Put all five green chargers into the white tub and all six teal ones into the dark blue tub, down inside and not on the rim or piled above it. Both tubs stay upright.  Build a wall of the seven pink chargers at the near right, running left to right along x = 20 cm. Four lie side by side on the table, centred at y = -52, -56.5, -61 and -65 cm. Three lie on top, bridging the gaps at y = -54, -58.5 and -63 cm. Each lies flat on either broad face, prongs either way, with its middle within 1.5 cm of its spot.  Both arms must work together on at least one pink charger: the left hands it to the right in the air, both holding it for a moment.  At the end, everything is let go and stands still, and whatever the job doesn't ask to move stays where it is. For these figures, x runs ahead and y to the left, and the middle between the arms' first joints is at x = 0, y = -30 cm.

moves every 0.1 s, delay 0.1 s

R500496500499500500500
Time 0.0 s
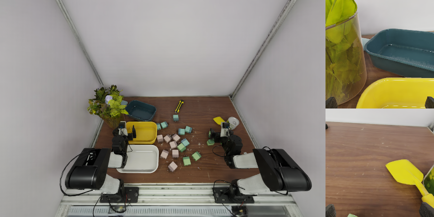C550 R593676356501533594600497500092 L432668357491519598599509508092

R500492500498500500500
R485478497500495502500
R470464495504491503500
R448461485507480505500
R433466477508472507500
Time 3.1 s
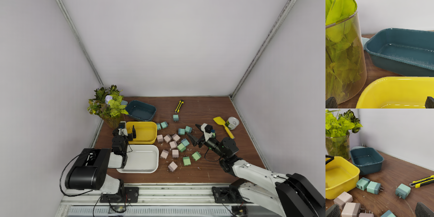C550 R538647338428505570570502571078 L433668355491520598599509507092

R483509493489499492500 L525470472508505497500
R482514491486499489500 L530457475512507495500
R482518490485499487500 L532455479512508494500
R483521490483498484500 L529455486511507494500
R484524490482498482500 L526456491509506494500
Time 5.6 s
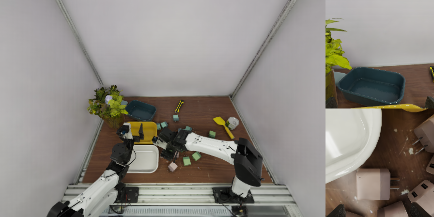C550 R502680318475596510543502590072 L453639343510494599600501490092

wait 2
R496511503501500500500
R492524506
R491533506
R494539504
R498530502
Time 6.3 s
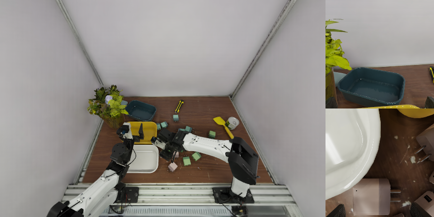C550 R499686319474596511543501590072 L453639343510494599600500490092

R498519502
R498511501
R500511500
R502513498499501498460
R503514498499501497460
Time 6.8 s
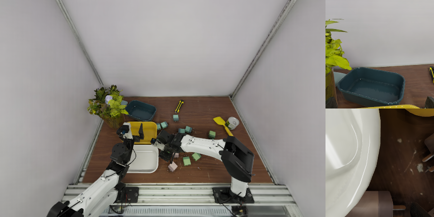C550 R498690320473596511543501590066 L453639343510494599600500490092

R504512498499501497468
R504512498499501497468
R507497496498500496468
R510481494498500495490
R523465492497496495490
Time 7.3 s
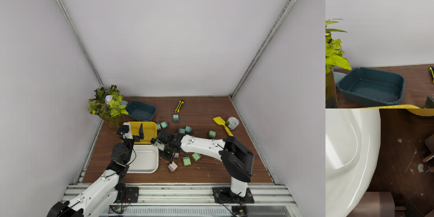C550 R498690320474596511543501590061 L453639343510494599600500490092

R533449492497492496490
R556454489497488497490 L506509505495501505473
R573466488497484497490 L513518510489502509473
R585485483495481496490 L521524514483505514485
R587500478494478495490 L527529514479507518500
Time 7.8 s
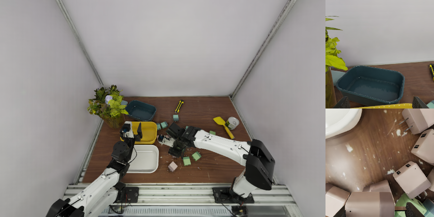C550 R515676319476597509535500594061 L455641346511499599599503489066

R582503478494476498490 L527530513477510521500
R578502478494474502490 L527533511475511522500
R574503480496475505490 L525535509473512523500
R570505479497476507490 L526537506472514523500
R557513483499479507490 L524537504471515523500
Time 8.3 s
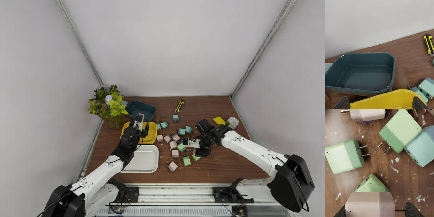C550 R549676317477597501516503599061 L465646354518527594595519476065

R545519489502481507490 L523538502471516522500
R525524489500485506490 L522537500471517522500
R510525489498489505490 L522537498470518521500
R501514496500493503490 L521536497470519520500
R499507502501496501490 L521535495469519519500
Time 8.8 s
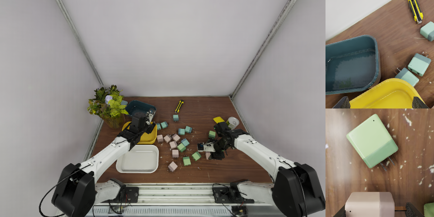C550 R566684315475597499503502600061 L475653361522560577584529453065

R498502501 L520534493469520518500
R499502497 L519534491468520517500
R499502495 L518533488468520516500
R500502494 L517533486468520516500
R500502493 L516533484468519514500
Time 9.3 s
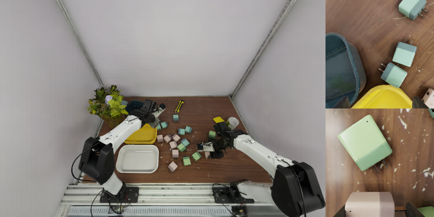C550 R566684317474597502501499600061 L484660367522584549567524430065

R500502493 L515532484468518513500
R499502493 L514532484469517512500
R499502493 L514531484469516511500
R500502493 L513530484473515509500
R500502493 L512529484476513508500
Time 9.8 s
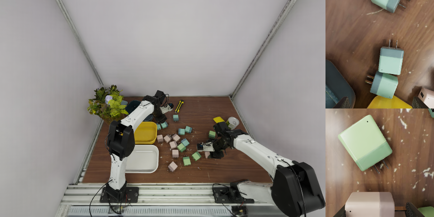C550 R566684317474597502500499600061 L493668373517597520551509414065

R500502493 L508531484482509505500
R500502493 L507532488488507503500
R500502493 L501523490493504503500
R500502493 L498513496497502502500
R500502493 L498509496498502502500
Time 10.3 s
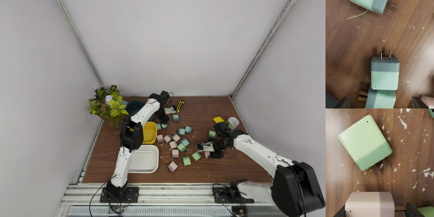C550 R566684317474597502500499600061 L497675374514599508544501410065

R500502493 L497509495497502502500
R500502493 L497510493497502502500
R499502493 L496510492496502503500
R500502494 L496510492496502503500
R499501495 L496510491496502503500
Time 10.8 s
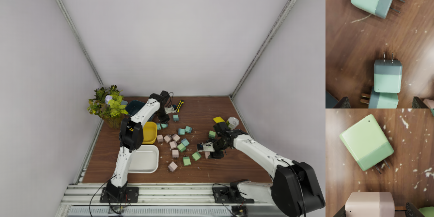C550 R566685316474597501500499600061 L497675376515598510544502410065

R500501496 L496510491496502503500
R499501496 L496510491496502503500
R499501496 L496510491495502503500
R499501497 L496510490495502502500
R499501497 L496510490495502502500
R499501497 L496510490495502503500
R499501497 L496510490495502503500
R499501497 L496510490495502503500
R499501497 L496510490495502502500
R499501497 L496510490495502502500
R500501497 L496510491495501502500
R500500497 L496510490495501502500
R499500498 L496509491495501502500
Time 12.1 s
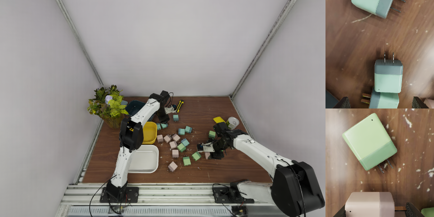C550 R566685316474597500500501600061 L497675376514598510544503410065

L496510490495501502500
L496509491495501502500
L496510491495501502500
R495507499500500502490 L500519492497502501500
R492515499500500503490 L504528493499502500500
R492516500 L505538491498502501500
R493512503 L507535492498502501500
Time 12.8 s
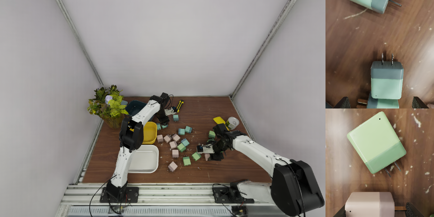C550 R566688314474596497500503600061 L497681374513599508544501410065

R495507506503501502490 L507523496
R496505506503501501490 L504520496498501501500
R497504505502501501527 L500519494496501502500
R498504504501501500527 L498518493496500502500
R498503503501501500523 L498517493496500502500
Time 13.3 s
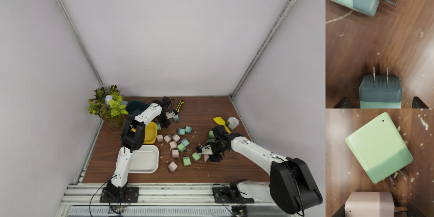C550 R565691313472596497500503600075 L499687374514599508542501409065

R498501504 L498515493497500501500
R499486501501501500500 L498516492496500502460
R500473498500502499500 L497517491496500502460
R486462501500503496481 L497515492496500502472
R471456507501504494481 L497515492496500502479
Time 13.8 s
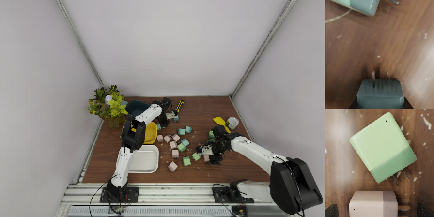C550 R564688313472596496501504600082 L499689374514599508542502409040

R450466508501504491489 L494501488494500503479
R439477508499507488500 L491487484493500504479
R430487508500509487500 L484459489498495508490
R426489512503511487500 L479434496504490510490
R430492514507511491500 L467420511513482512490
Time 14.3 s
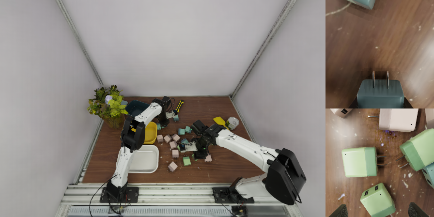C550 R539677314481598494496506600068 L498684373510599507544502410040

R434496515508510494500 L455413519518477513490
R458509513507509496500 L439423530522472514490
R475519512506507498500 L428435539525469514490
R491512509504505499500 L416455548526465514490
R496501507503504501500 L414465555528464514490
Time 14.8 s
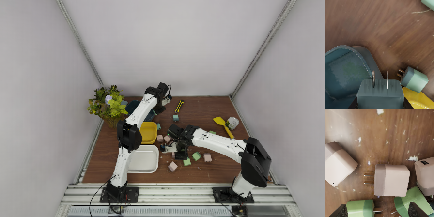C550 R518681314489599496500504600068 L483657385493594533564530429040

R497496507503503502500 L417477558529465513490
R497496507503502502500 L421487560529467512490
R497496506503501502500 L434510549522473510490
R497496506503501502500 L446530538516478509490
R497496506503501502500 L467536520509485507490
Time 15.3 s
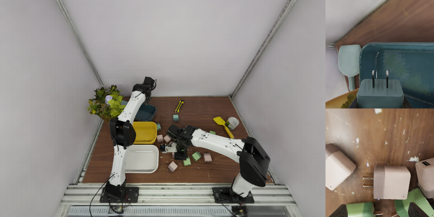C550 R518681314489599496502504600068 L453652404464578551578555470040

R497496506503501502500 L482530510506490505490
R497496506503501501500 L496516504504495501490
R497496506503501501500 L503508500501498499490
R497496506503501501500 L503502499
R498496505503501501500 L503502499
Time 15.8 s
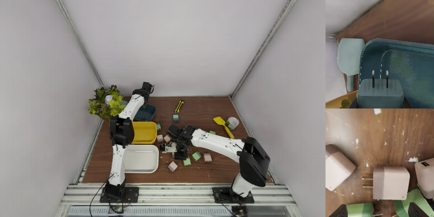C550 R518681314489599497502504600068 L447661407457576549578559479040

R497496506503501501500 L503502499
R498496505503501501500 L502502499
R498496505503501501500 L502502499
R498496505503501501500 L502502499
R498496505 L502502499
R498496505 L502502499
R499496505 L501502499
R499496504
R499496504
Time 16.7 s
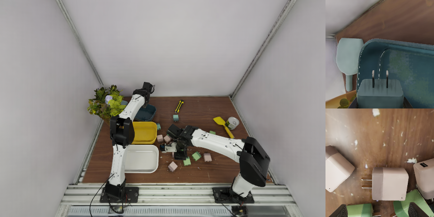C550 R518681314488599497502503600068 L448661406457576549579558479040

R499496504
R499496504
R499496504
R499496504
R499496504
R499496503
R499497502
R499497502
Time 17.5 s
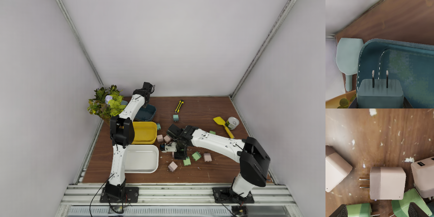C550 R518681315488599499502502600068 L448661406457576549579558479040

R499498501
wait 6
R495512502 L504514504502500500490
R492524504501500502500 L508528508504499499490
R492533504 L507548508504499499490
R496542501499501499500 L506558507504499499490
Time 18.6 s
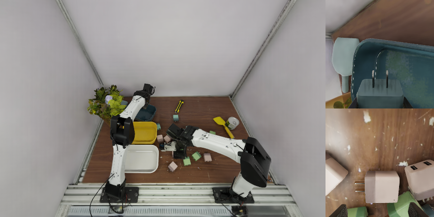C550 R516682317485599502503499600068 L448667406457576549579558479040

R498537499497501497500 L503551505503499500490
R499529498497501497500 L502538504503500500490
R500521497498500498500 L502515507505500500514
R502519496498500497500 L502500507505500500514
R504519495497500497460 L502497506504500500512
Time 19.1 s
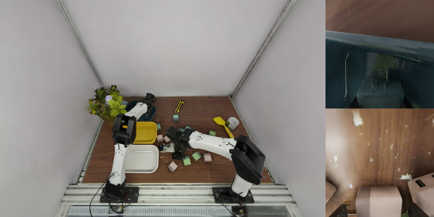C550 R515689318485599502504499600068 L449685405456577547579558478041

R504520494497500496460 L501498503
R504519494497499496479 L500483499500500500500
R505519494497499496483 L499467495498500501500
R508502491496499495483 L502445491498502501535
R511485489495499494483 L505426489499503500535
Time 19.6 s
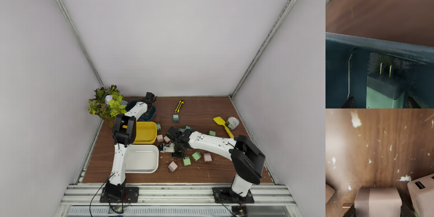C550 R514689318484599503504498600045 L449682406456577547579558478061

R528468488495497494490 L517424477494511500519
R542453490496496496490 L530424468489518499500
R565460488497495497490 L546441452480527499500
R582475487495495497490 L557459440474533500500
R592497481493494496490 L560488430466537501500
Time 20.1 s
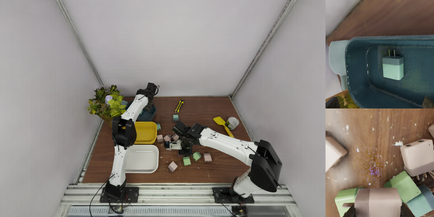C550 R523676317485599502504498600045 L456661402462580546576556466087

R592508477491492495490 L559505426461538502500
R586511478492491498490 L559513433464538501500
R580509481494490501490 L561522441467537499500
R569513485495490502490 L549545445467533501500
R558516487496490502490 L537558449468529502500
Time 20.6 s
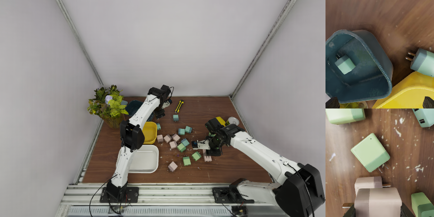C550 R564674315488599502508499600045 L484661380479594526546533417087

R535524489496490503490 L517553461474520502500
R518528491496491503490 L504543472480513502500
R504521496498492502490 L501523491488507501500
R499512501499494501490 L503509502493504500500
R497507501499496501490 L500500505496502500500
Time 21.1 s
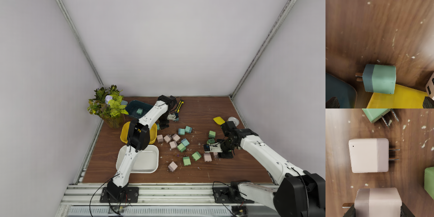C550 R578680314488599501504499600045 L492678370479597507527512404087

R498507498497497501490 L492495499497501502500
R498506496496497501490 L488494491495501503500
R498506494495498501490 L491495491496501502500
R498506494495498501490 L493495492496501501500
R498506494495498501490 L494495493497501501500
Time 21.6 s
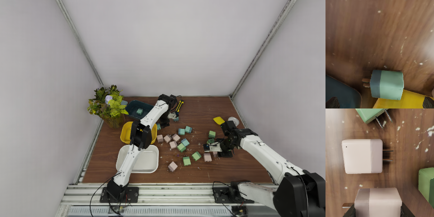C550 R578680315488599503502497600045 L492679372478597506527512404087

R498506494495498501490 L495495493497501501500
R498506494496498501490 L495495493497501501500
R498506494496498501490 L495495493497501501500
R498506494496498501490 L495495494497501501500
R498506494495498501490 L495495494497502501500
R499506494495498501490 L496495495
R499505494496498501490 L497495496
R498504494496499501490 L497495497
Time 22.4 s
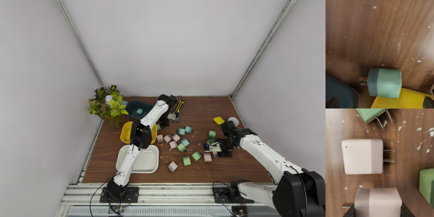C550 R578681315488599502502498600045 L492679371477597505527511404087

R498503494497499501490 L497495497
R498504494496499501490 L497495497
R498504494496499501490 L497495497
R498504494496499501490 L497495497
R499504494496499501490 L497495497
R499504494497499501490 L497495497
R499504494496499501490 L497495497
R498503494497499501490 L497495497
R494512498497500502490 L496498502502500498500
R490520501498500503490 L495501507506499497500
R491525500498501503490 L490513505502498499500
R491525497497501503490 L489518507500498500500
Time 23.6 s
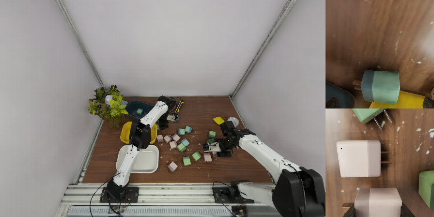C550 R578683316488599503502498600045 L490683370476597502527509404087

R493518497498501503490 L491515505497499501500
R494513497498500503490 L490516498493500503500
R495512496497500503490 L494516496493501503500
R496512494496500502490 L497513496495501501500
R496511493496500502526 L498507497
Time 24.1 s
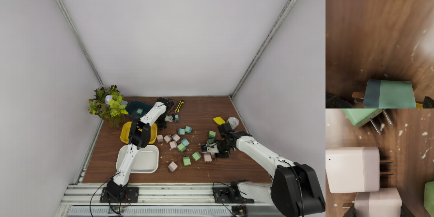C550 R577688317487599504502497600045 L487688372475597499529507405087

R496508492496500502526 L499505498
R496506493496500502520 L499505498499501500460
R496506492496500502500 L499505498499501500460
R496506492496500502500 L499503498499501500460
R496506492496500502500 L499502499499501499468
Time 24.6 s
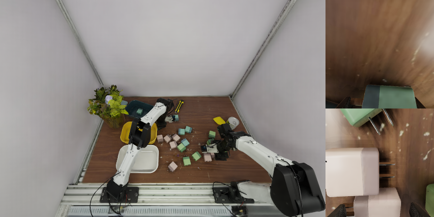C550 R577689317487599504502497600070 L486690371474597499529506404060

R496506492496500502500 L499502499499501499468
R496506492496500502500 L499502499499501499468
R497492490495500502500 L499502499
R498478489495501501500 L500502499
R484468498496501502518 L512493498503500497490
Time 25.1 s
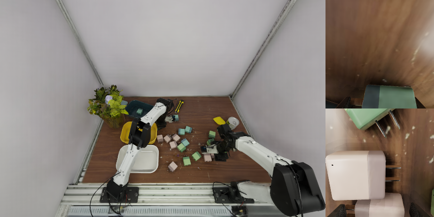C550 R576689315486599501502500600070 L486690371474597499528506404060

R469461510498501503518 L524485498508499495490
R446467525502499507510 L527466495511499494490
R432477534504499511500 L528447494514498494490
R425486535503498513500 L509423503520490494490
R422488536503497515500 L488406513524481495490
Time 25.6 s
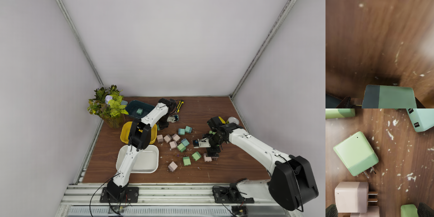C550 R559679322480598500497499600088 L492684370477597506528512405060

R422486537503496517500 L463413527528472496490
R421486536502495518500 L445426538531466498490
R421486535500494519500 L430449540529463500490
R421486534498493518500 L426463542528462501490
R423489530496493516500 L427474542526463501490
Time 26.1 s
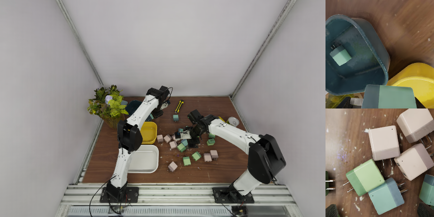C550 R529677334463593497488498599088 L476659379474593527557537426060

R425491525494493514500 L428477543526464501490
R433496520494493512500 L436484541523470501490
R441501516494494509500 L444491539519475501490
R457507511497497507500 L463506528512482501490
R469510508500499505500 L478519519507487501490
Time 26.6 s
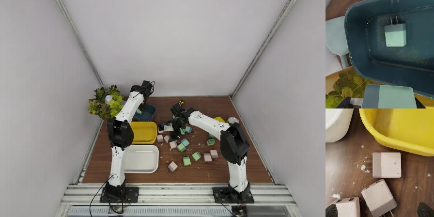C550 R501677344450586489479500598088 L448656392460586533578550462060

R487507502500500502500 L494515507502493500490
R498503501500500500500 L504506500500498499490
R502501502 L506499501
R502501502 L506497501
R502501502 L506497502
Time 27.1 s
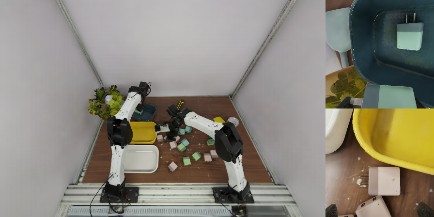C550 R497680344449585488478501598088 L443660393458586530580551468060

R502501502 L506497502
R502501502 L506496502
R502501502 L506496502
R501501502 L506497502
L506496502
L506496502
L506496502
L506496502
L506496502
L506496502
L504496503
R499498501 L501497503
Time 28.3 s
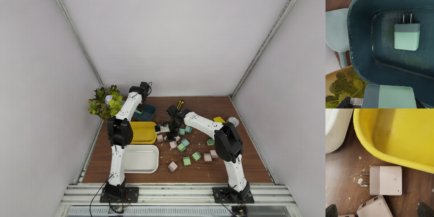C550 R497680343450586487478502598088 L444660393458586530580550468060

R499497501 L500498502
R499498501
R499498501
R499498501
R499498501
R500498501
R500498501
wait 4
R492512501501501500500
R485525502
R481531502502502500500
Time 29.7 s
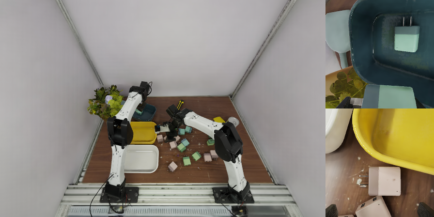C550 R497681344449585487478501597088 L445659394459585531580550469060

R481533499
R485525497
R490518499501502498500
R495514501501503498500
R499513501500503498500
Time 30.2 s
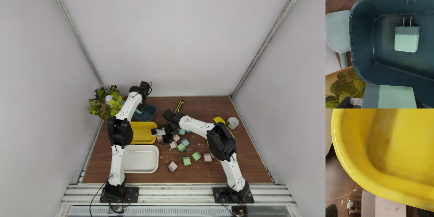C550 R491689343449585487477501597088 L445659394459585531580551469060

R499511501501502498500 L502507504503498499490
R499510500 L504514508507497498490
R500512500501502498460 L503531507506497498490
R500513499500502498460 L503538505505498499490
R501512499500502498460 L503527504505499499490
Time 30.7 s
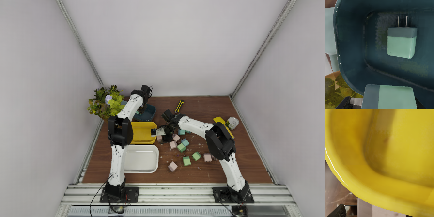C550 R490690344449585488478500598066 L445670394458586529581550470060

R502511498500502498468 L503516505506500499490
R513501494498502496468 L503502506506500499514
R524490489496501494468 L502495505505500500514
R530466491494510492490 L502489504505500500513
R533442493494518490490 L502489502504500500500
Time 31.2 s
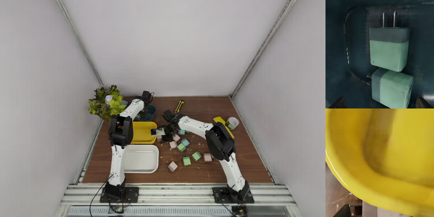C550 R491690343450586487478502598061 L445679394458586530582550471073

R550440492492536486490 L503476494499503499482
R565445490490550482490 L505464487494506498482
R583466484487564478490 L521446480491515495490
R592486482485573475490 L537432476490522492500
R593500481486579474490 L560442466488531490500
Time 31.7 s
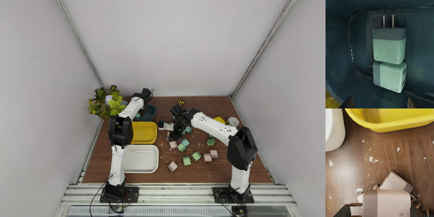C550 R511672338462592496525514596061 L448672393463588530582546466056

R592503482490583475490 L576458459487537488500
R590500483495585476490 L584485449482542487500
R589497483500585476490 L584503446480545487500
R589495483505586477490 L582511448480546486500
R590496481508585476490 L582512450481547486500
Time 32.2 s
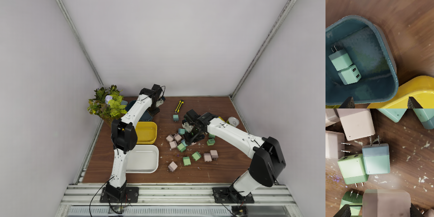C550 R543672330493600505595505531061 L478662381490596527562527427056

R593495479513585475490 L582507452483546484500
R595494478517585474490 L583508453484546484500
R597493476521581473490 L583514453485543484500
R597493476525578473490 L581519453486541485500
R594498479528571474490 L574525461489535486500
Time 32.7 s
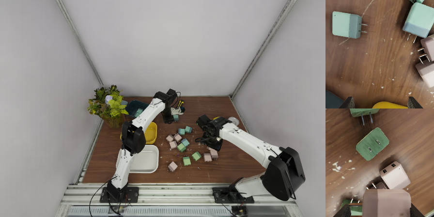C550 R574672322526596506575483437061 L510665367517598509518506402056

R590503484531565475490 L569527471493529487500
R576515486528553477490 L544531478494519492500
R561524490525542479490 L524533484494512496500
R540526493517526483490 L506519494498506499500
R525522497510515487490 L498508502501502501500
